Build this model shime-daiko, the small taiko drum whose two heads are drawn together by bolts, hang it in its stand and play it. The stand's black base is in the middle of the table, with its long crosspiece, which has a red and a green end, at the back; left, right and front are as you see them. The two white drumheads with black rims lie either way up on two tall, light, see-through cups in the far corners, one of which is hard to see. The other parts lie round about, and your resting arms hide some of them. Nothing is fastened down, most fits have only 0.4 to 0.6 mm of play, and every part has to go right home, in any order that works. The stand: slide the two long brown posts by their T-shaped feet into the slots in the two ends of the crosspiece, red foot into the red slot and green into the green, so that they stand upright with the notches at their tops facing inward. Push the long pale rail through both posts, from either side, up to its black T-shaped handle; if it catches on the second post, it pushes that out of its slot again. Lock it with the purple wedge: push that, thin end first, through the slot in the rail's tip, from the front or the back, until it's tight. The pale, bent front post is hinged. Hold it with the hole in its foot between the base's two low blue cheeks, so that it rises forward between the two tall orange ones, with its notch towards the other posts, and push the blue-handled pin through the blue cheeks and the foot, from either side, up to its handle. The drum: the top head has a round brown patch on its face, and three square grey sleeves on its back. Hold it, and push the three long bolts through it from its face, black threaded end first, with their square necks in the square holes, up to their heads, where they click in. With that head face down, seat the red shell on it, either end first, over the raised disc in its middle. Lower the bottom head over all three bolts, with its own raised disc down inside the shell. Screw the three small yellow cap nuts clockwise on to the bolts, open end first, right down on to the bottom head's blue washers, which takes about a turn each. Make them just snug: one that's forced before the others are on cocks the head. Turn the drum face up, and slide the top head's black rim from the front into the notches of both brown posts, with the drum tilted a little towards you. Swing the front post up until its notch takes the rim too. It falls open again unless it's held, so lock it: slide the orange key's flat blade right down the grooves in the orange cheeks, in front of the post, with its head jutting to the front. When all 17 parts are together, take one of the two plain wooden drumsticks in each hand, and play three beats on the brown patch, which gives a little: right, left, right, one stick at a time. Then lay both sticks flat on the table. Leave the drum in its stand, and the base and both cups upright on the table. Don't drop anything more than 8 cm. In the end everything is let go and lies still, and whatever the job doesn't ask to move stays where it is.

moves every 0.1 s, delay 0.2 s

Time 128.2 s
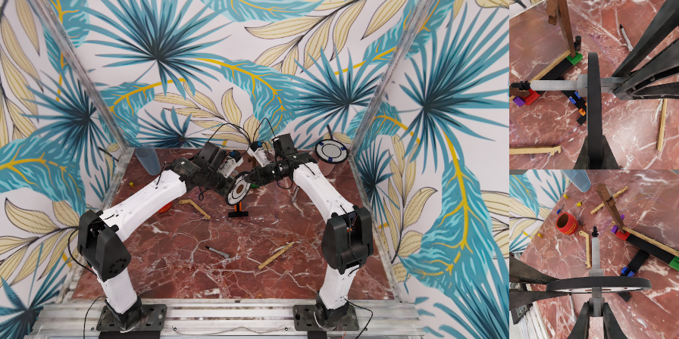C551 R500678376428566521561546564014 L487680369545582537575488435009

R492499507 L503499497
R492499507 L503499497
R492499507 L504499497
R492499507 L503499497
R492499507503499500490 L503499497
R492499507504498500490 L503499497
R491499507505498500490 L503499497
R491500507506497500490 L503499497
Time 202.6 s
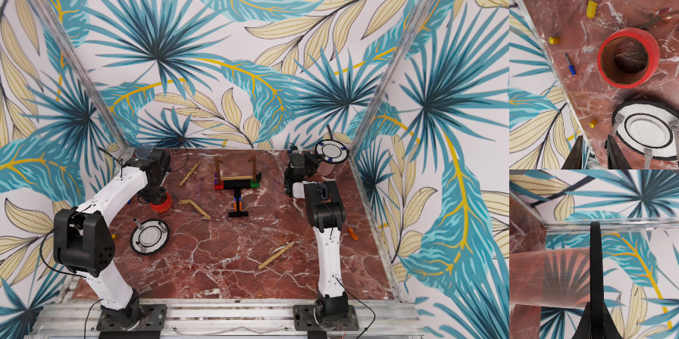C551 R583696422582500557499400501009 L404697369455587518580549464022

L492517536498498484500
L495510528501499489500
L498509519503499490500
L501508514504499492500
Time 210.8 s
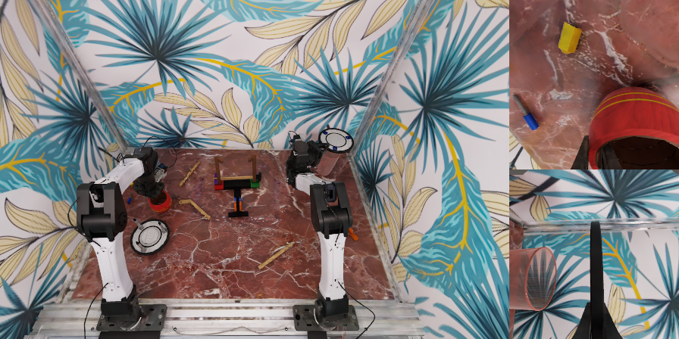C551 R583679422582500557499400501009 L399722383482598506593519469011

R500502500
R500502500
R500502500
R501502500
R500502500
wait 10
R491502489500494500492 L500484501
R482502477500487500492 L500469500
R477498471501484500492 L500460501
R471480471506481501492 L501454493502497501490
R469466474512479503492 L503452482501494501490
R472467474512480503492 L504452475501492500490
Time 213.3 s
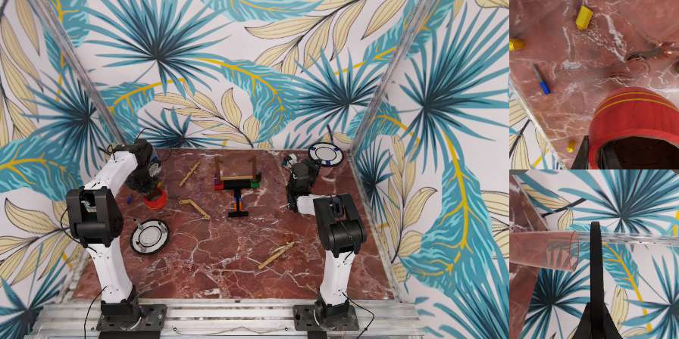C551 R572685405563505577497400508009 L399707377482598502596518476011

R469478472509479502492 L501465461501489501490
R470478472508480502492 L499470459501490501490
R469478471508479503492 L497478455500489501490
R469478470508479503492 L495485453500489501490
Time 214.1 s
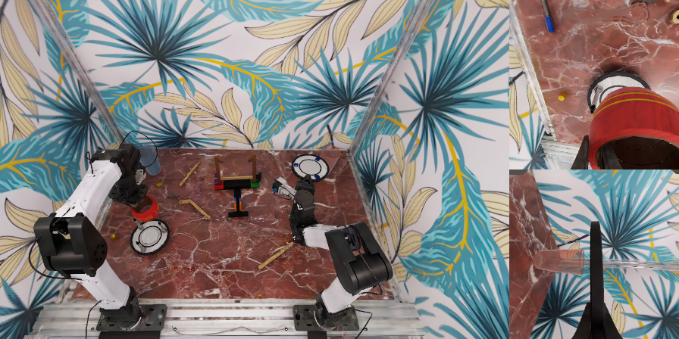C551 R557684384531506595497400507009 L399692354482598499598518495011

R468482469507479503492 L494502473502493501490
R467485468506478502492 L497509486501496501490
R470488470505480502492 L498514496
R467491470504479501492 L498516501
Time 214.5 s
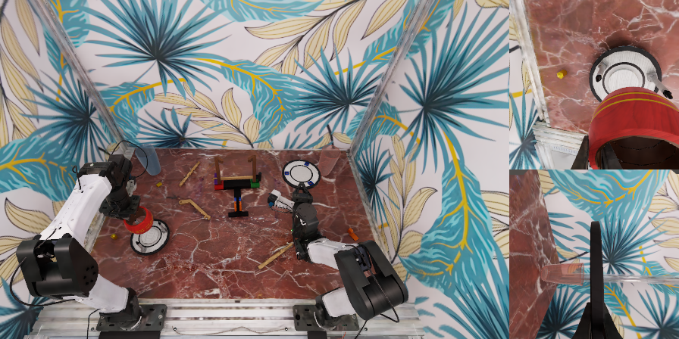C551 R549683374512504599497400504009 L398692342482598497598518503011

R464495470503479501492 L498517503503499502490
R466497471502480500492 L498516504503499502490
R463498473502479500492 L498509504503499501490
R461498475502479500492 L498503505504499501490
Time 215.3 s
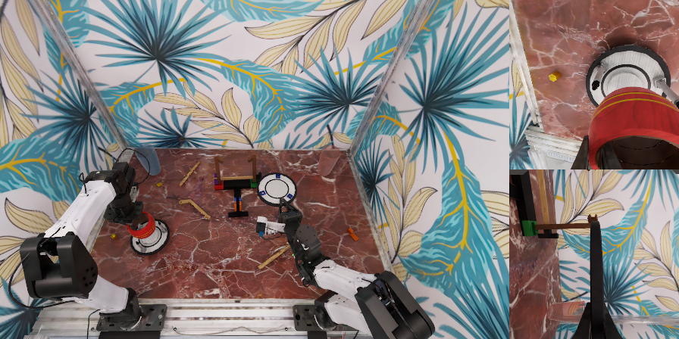C551 R529683358474503596498400502009 L398699342482598497598518505011

R457499486504480502492
R456495488506480503492
R458492490506481504492
R455488491507480505492
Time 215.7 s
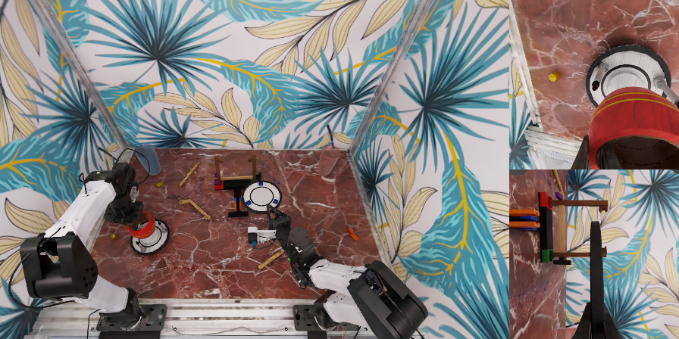C551 R517688354457507590495400506009 L398700342482598497598518505011

R452480492509479507492
R454478494510480508492
R453480492509479507492
R452481491509479507492
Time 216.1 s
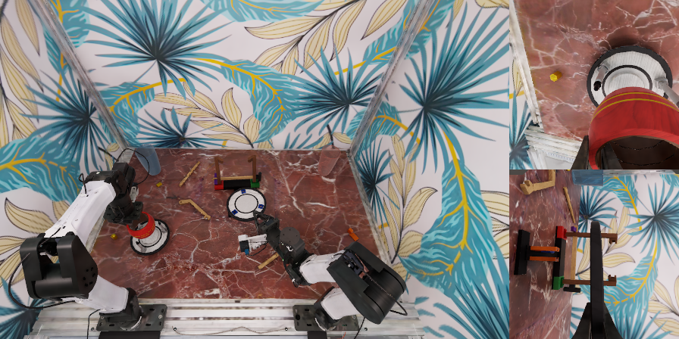C551 R505694352441510580493401508009 L397700342482598498598519506011

R454481491508480507492
R453484491508479507492
R453486490507478506492
R456487490507480506492
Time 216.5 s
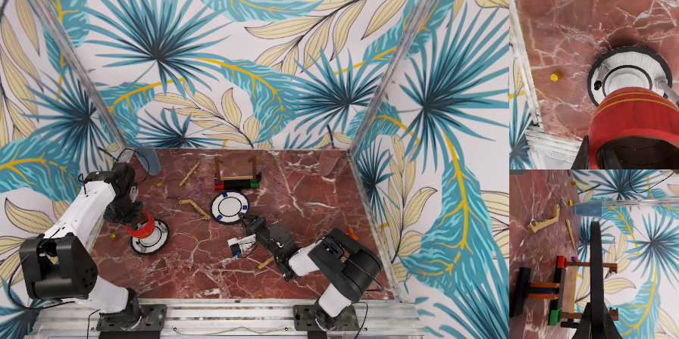C551 R492695350428509568494400506009 L397699342481598498598519506011

R454488489507479506492
R456489488507479506492
R458491489506480505492
R470489489506484505492
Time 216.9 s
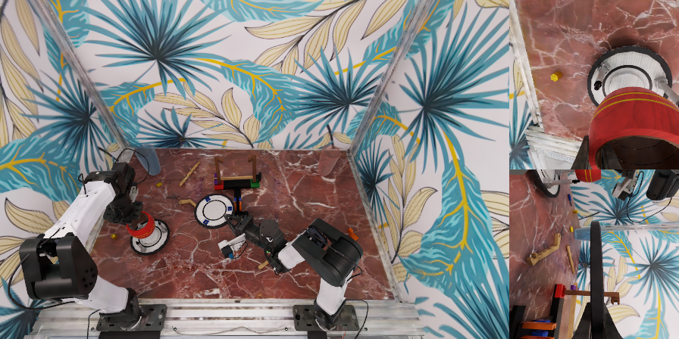C551 R479697349416507554495400505009 L397699342481598498598519506011

R474488489506486505492
R477490491505488504492
R477491492505488504492
R479491492505489504492
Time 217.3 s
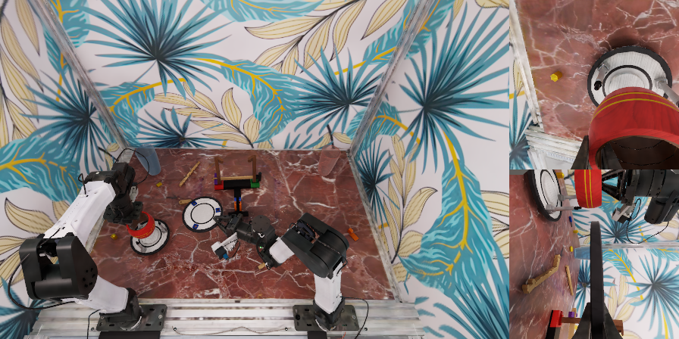C551 R470698348410505542496400504009 L397699342481598498598519506011

R482493493505491503492
R484494493504492503492
R486493493504492503492
R486494494504492503492
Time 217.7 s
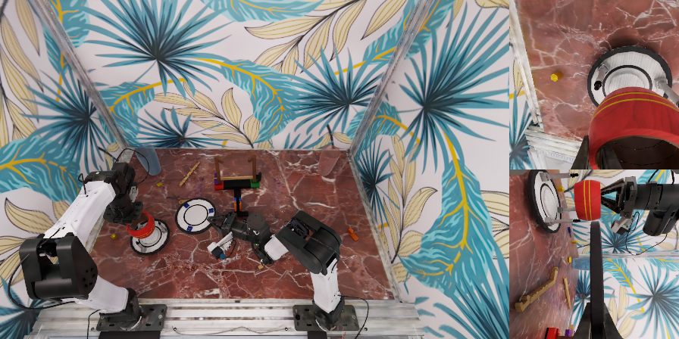C551 R465698347407504535497400502009 L397699342481598498598519506011

R486494494504493502492
R488495495504494502492
R491495495503495502492
R494496495503496502492
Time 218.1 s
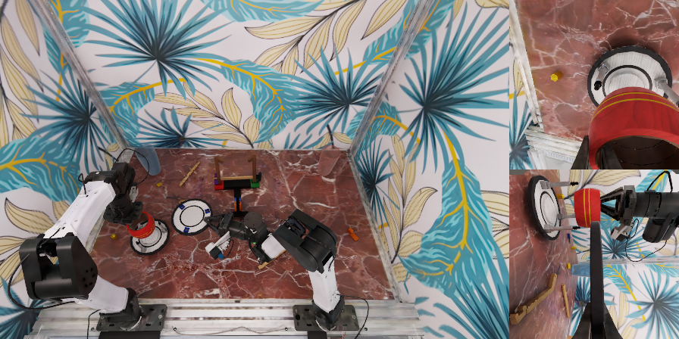C551 R462698347405503531498400502009 L397699342481598498598519506011

R495496496503497502492
R495495496503497502492
R495495497503497502492
R496494497503498502492
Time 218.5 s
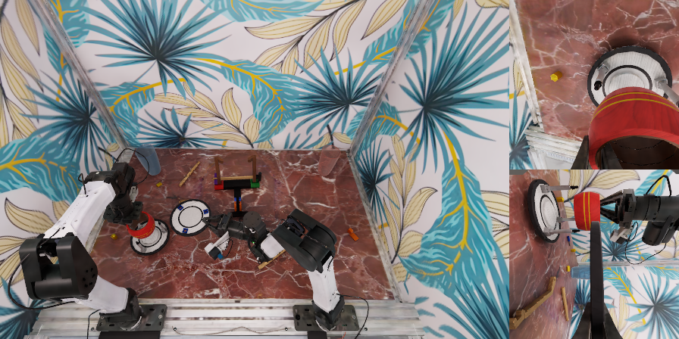C551 R462698346404503529498400502009 L397699342481598498598519506011

R497494498503499502492
R499494499503499502492
R500496500
R500498501
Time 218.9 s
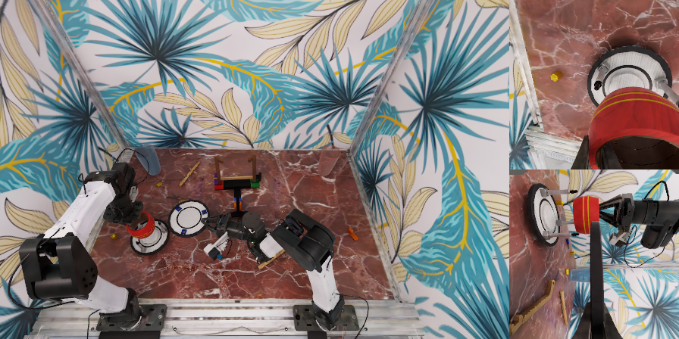C551 R460697345404501527499400501009 L397699342481598498598519506011

hold
hold
R501501502
hold
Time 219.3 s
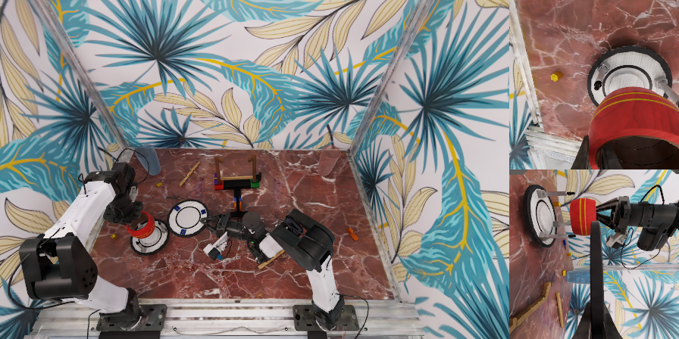C551 R460696345404500527500400499009 L397699342481598498598519506011

L500506500
L500513500
L500518500
L500519502501500501490
L499519505
L499519506
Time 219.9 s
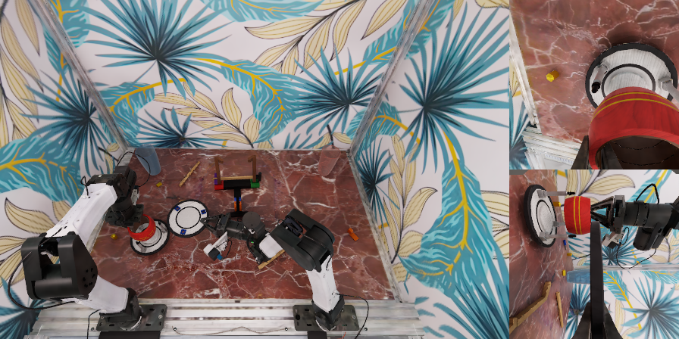C551 R460696345404500527500400499009 L397703340482598497598519505011

L499519506
L500518506502500501490
L500516505
L500515505
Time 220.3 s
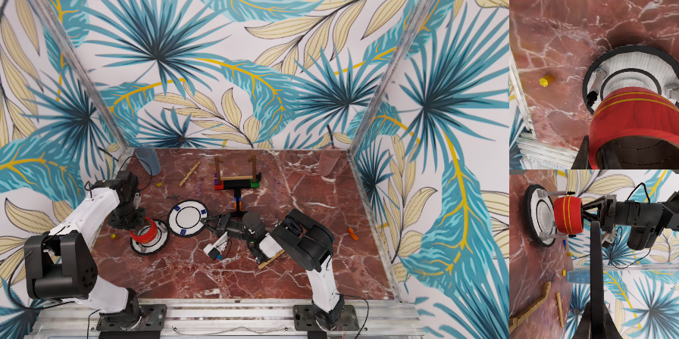C551 R460696345404500527500400499009 L397708341481598498598519506011

L500514505
L500512504
L500512503
L500513502
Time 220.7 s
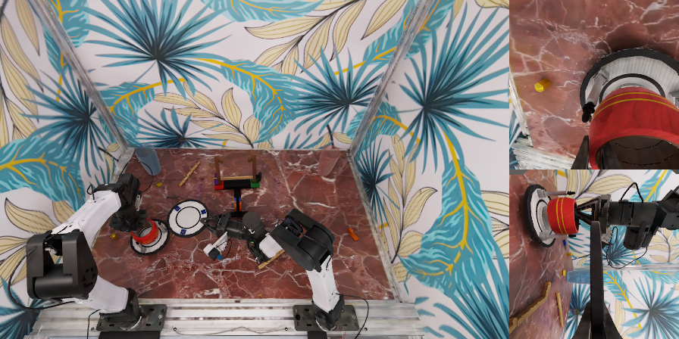C551 R460696345404500527500400499009 L397712341481598500598519506011

L500512502
L501510502
L500507502
L501505501
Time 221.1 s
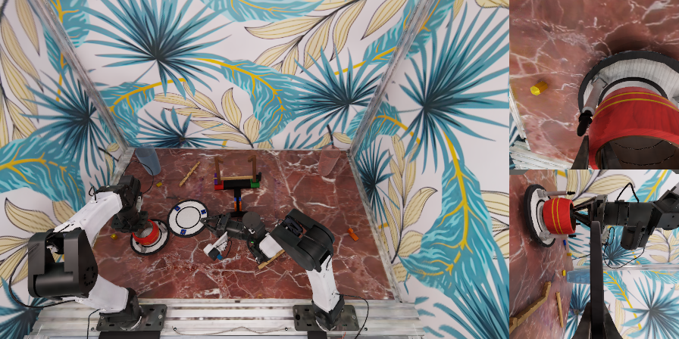C551 R460696345404500527500400499009 L397714341481598500598519506011

L501505500
L501505500
L500505500
L500503500
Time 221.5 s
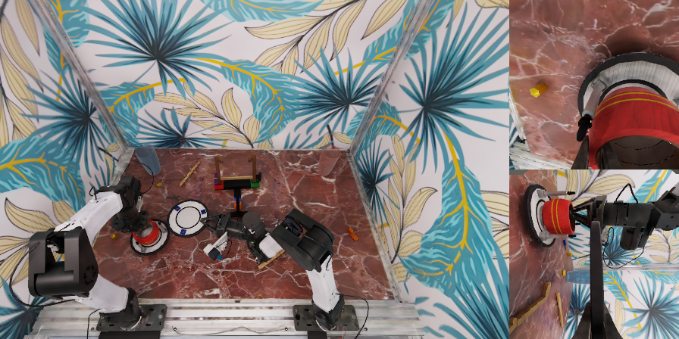C551 R460696345404500527500400499009 L397714342481598500598519506011

hold
hold
hold
L501501500
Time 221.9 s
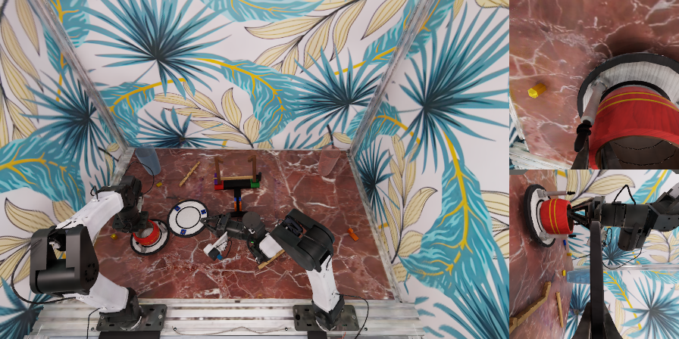C551 R460696345404500527500400499009 L397715342480598499598520506011

L501503500
L501504500
L502505500
L502505500
L501506500
L501504500
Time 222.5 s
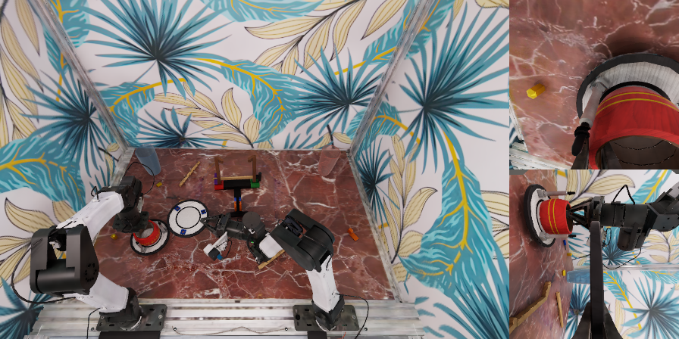C551 R460696345404500527500400499009 L397716342480598499598520507011

L501502500
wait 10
L500501500500500500514
L500500500500500500512
L500500499500500500510
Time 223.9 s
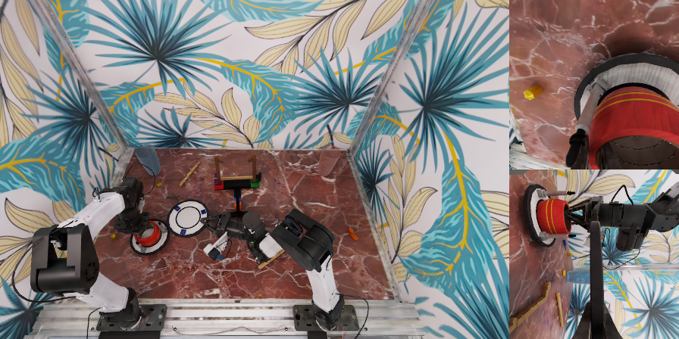C551 R460696345404500527500400499009 L397717342480598499598520506012

L500497500
L500486500
L500476500
L499466502
L499459503
